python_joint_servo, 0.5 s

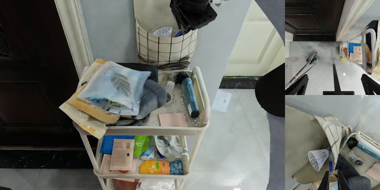R joints 28 118 141 -89 11 85, 406 -111 208, 46 3 -89, -76 -50 -41, 16. L joints 14 76 97 -85 7 11, 269 333 221, 46 -2 -89, 1 -100 2, 95. Camera -83 -7 470, 69 1 -73, 1 -100 0
right.servo_j([0.492, 2.051, 2.466, -1.546, 0.193, 1.480])
right.gripper.move(0.016)
left.servo_j([0.243, 1.325, 1.696, -1.477, 0.130, 0.190])
left.gripper.move(0.095)

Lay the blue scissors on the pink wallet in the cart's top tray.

right.servo_j([0.495, 2.016, 2.385, -1.470, 0.194, 1.472])
right.gripper.move(0.017)
